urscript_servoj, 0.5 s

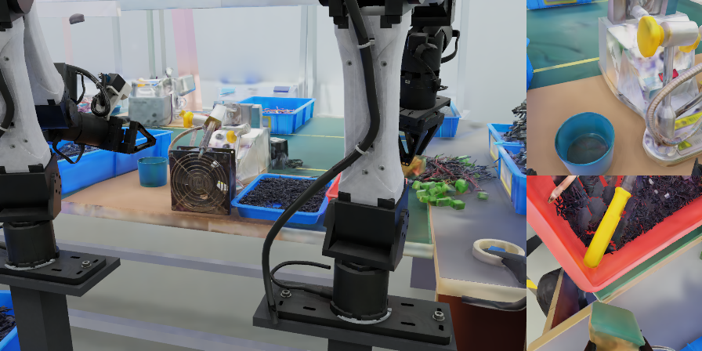R joints -13 79 64 -62 -3 -71, 270 -281 133, 24 0 -97, 83 -52 21, 22. L joints 24 78 21 31 42 17, 347 263 114, 89 -33 -32, -34 -94 1, 92. Camera -499 -256 313, 92 26 -28, 27 -96 0
servoj([-0.2183, 1.3743, 1.1125, -1.0802, -0.0463, -1.2366]) # right
rq_move(195) # right
servoj([0.4233, 1.3587, 0.3677, 0.5415, 0.7348, 0.2989]) # left
rq_move(1) # left

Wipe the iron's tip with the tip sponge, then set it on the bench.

servoj([-0.4239, 1.6677, 1.2478, -1.0291, -0.1131, -1.2189]) # right
rq_move(255) # right
